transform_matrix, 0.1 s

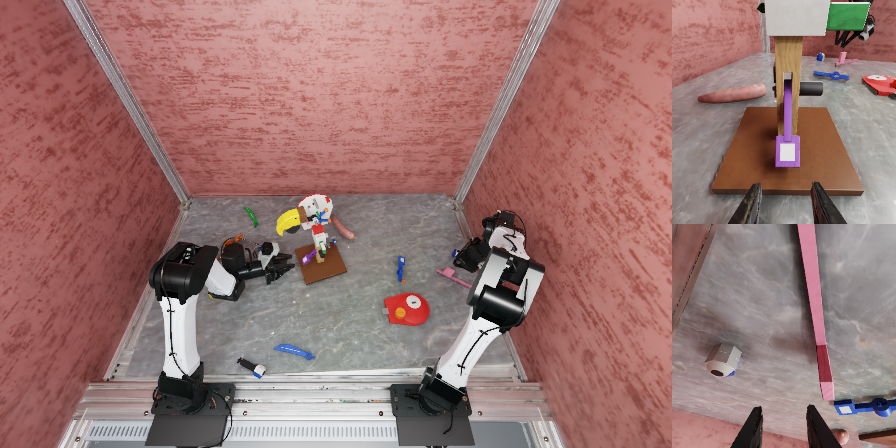R 391 -470 77, 32 18 -93, -70 71 -10, 26. L 397 96 56, 35 -92 -16, -93 -36 -1, 32. Camera -124 -60 889, 64 0 -77, 0 -100 0
right matrix: -0.640 -0.698 0.321 0.391 -0.683 0.708 0.179 -0.470 -0.352 -0.105 -0.930 0.077; gripper: 0.026
left matrix: 0.051 -0.935 0.352 0.397 -0.152 -0.356 -0.922 0.096 0.987 -0.006 -0.160 0.056; gripper: 0.032

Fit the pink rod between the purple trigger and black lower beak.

right matrix: -0.692 -0.685 0.228 0.368 -0.643 0.729 0.236 -0.456 -0.328 0.016 -0.945 0.066; gripper: 0.025
left matrix: 0.052 -0.934 0.352 0.397 -0.152 -0.356 -0.922 0.096 0.987 -0.006 -0.161 0.056; gripper: 0.031
